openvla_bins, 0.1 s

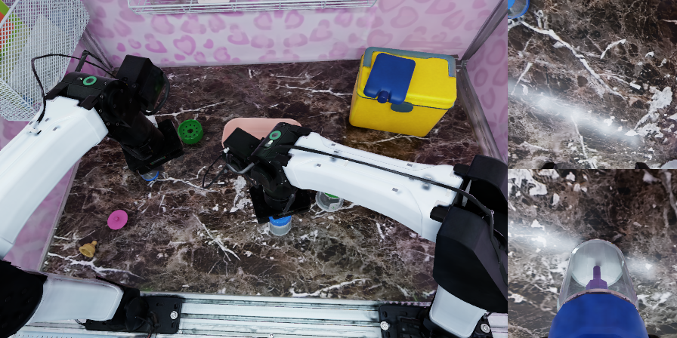R 54 91 625, 7 47 88, 97 -25 5, 52. L -177 -17 619, 13 32 94, 89 -45 4, 44. Camera 699, -8 -46 -88

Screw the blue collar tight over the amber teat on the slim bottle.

128 129 129 130 141 153 30 128 128 128 128 128 128 125
